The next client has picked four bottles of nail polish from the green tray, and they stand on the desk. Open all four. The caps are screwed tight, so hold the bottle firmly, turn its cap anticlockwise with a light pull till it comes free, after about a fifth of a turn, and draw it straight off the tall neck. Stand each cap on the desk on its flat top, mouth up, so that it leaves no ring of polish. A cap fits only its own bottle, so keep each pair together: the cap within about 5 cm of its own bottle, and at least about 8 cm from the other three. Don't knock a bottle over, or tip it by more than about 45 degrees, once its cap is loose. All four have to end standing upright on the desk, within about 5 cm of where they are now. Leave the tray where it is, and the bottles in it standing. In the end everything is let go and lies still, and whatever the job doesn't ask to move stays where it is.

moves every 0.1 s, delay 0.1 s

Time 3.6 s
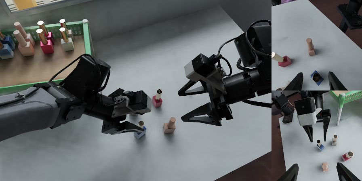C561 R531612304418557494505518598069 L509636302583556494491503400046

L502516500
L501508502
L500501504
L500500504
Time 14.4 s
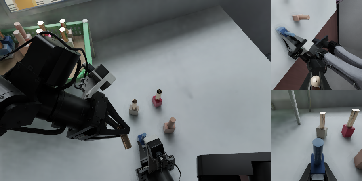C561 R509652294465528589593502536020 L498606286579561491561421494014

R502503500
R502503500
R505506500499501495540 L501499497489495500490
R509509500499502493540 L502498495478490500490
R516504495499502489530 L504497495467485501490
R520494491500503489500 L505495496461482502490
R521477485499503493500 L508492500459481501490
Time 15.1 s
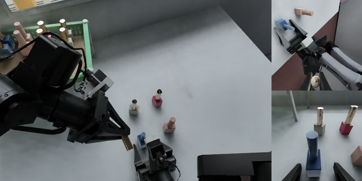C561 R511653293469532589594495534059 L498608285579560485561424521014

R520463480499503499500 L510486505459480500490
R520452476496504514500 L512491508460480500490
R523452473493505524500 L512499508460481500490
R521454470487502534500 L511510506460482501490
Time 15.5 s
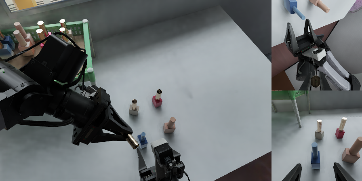C561 R513637285464530588593511534059 L500610286580555476556444561014

R516455468483498541500 L509517505460482502490
R503456477480497543500 L505521501468487503490
R490457485478496543500 L503519500476490503490
R480459494481496536500 L503508501487495501490
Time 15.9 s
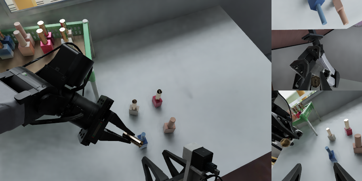C561 R514621277449525583577556530059 L501618285581550470548473584014

R472454496484493534500 L503501502494497499490
R471460505489494526500 L504496503498498498490
R473470512493495520500 L504496503
R479482516496497512500 L503497502
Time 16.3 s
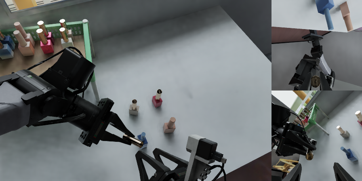C561 R509614279444523579563574523059 L501619285581550469546478586014

R483491516498499507500 L503497502
R487489509499498506500 L502497501
R488485503500497507500 L501498501
R489481499501496508500
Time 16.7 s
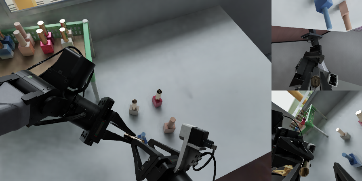C561 R507617284446525580564574520059 L502618286582548470545478586014

R490481498501496507500
R491482499501496507500
R492483499501497506500
R493484499501497506500
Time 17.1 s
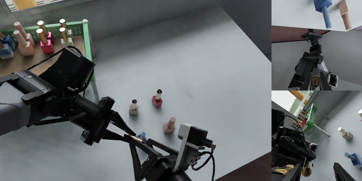C561 R506616284444524579562576521059 L502618286582548470545478586014

R495487499501498505500
R498491499500499503500
R500494500
R501496500
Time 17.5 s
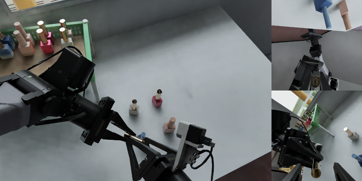C561 R504612283441521578558578523059 L502618286582548470545478586014

hold
R501504500
R501504500
R501504500
R501504500
R501503500
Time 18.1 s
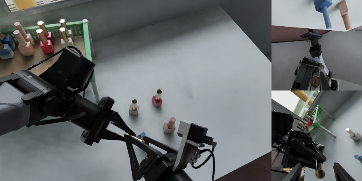C561 R504612283441520578558578523059 L502618286582548470545478586014

R501503500
hold
hold
hold
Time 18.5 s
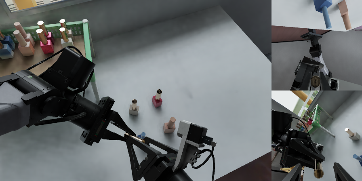C561 R505612283442521578558578523059 L502618286582548470545478586014

R500500500500500500460
R500501500500500500460
R500500500500500500460
R500500500500500500480
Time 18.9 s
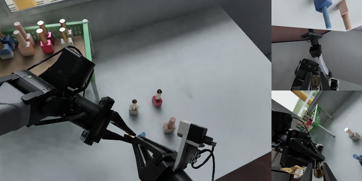C561 R505612283442521578559578522014 L502618286582548469545478587014

R500500500500500501486
R500500500500500501486
R500500500500500501486
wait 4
R506506499499501497490 L492499497503503500540
R512512498498502492490 L485499495505506501540
R517517495495502487490 L474500498519510499539
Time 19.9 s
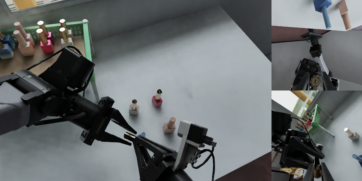C561 R505613283442522578559578521014 L500619286582549469546476585052

R521519493492502483490 L468499501532512497512
R520517493489503480490 L464504496543515496506
R517516493487503478490 L460512486549518498500
R519520492484503473490 L464520487550519501500
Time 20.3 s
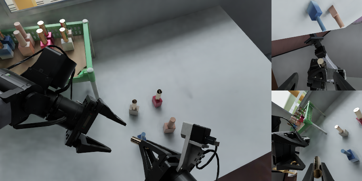C561 R508615282448536577568572513014 L490620285582553478552448568063

R522525490481503469490 L470523496552518503500
R524530489478503464490 L482521510553519505500
R528532488476504460490 L492519521554519505500
R531530488475505458490 L500513532557520505500
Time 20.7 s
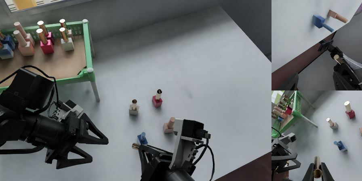C561 R508617280460561568583556499014 L482627283578562490562428531063

R534527488474505457490 L503511535558520505500
R531524489474505459490 L505505535559521506500
R529521490474505460490 L507500536559521507500
R516524497480504470490 L508495539560520508500
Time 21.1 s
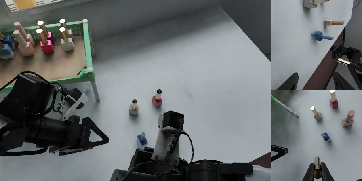C561 R508622279485584552595526484014 L482632289574567506567428484063

R503526503486503479490 L508493540560519509500
R504536509491501485490 L513488549560517510500
R504541513495500489490 L519482557561516512500
R509545514497499490490 L533478568560515513500
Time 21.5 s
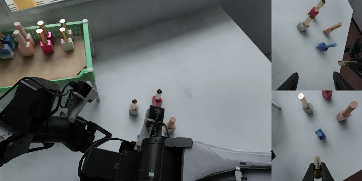C561 R505631283498591542597512478014 L484632298571566525565452440063

R514550513498499490490 L544479575558514514500
R517545508498498489490 L552481572550512509500
R518536504498498490490 L555481565543509504500
R516524501498498491490 L541490546529505502500
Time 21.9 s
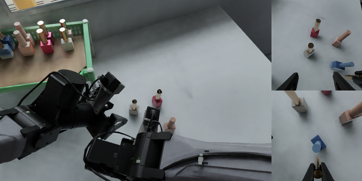C561 R506644286502591541597508476014 L496637313568563538557487419063

R516517499498498491490 L528497531519503501500
R516513498498499491490 L517491523514500499500
R517511497498499490490 L514485520512500498500
R518511496498499490490 L513481518512500497500
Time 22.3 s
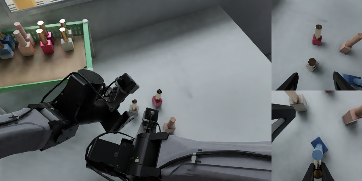C561 R506645287502591542597509477014 L500641316567563540555495416063

R518510496498499490490 L513481517511500497500
R518510497498499490490 L513482516510499497500
R518508497498499491490 L512483516510499497500
R516506497498499492490 L511485513509499497500
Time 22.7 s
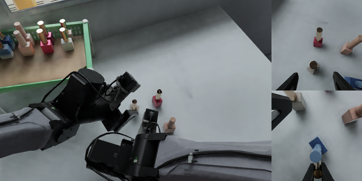C561 R507647287505591541597505477014 L502639318567561542555498416063

R512502498499499494490 L506490509506500498500
R507500499499499497490 L503495505503500499500
R504500500 L501497503
L500500501
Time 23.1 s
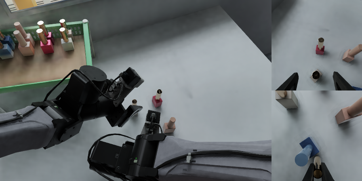C561 R510648286509591540598500478014 L504636320568557546555502416063

hold
hold
hold
R500499499500501500540 L502503502501500499482
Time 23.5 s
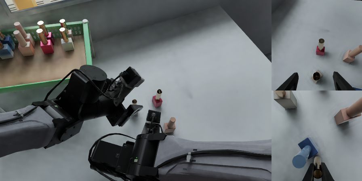C561 R510648286509591540598500478014 L504636321568557546555502416063

R502499499500501499540 L505505506503499498482
R507494496499501496540 L505516504501499499490
R512488493498501494526 L504524500498500501500
R507473486494495495520 L502519497
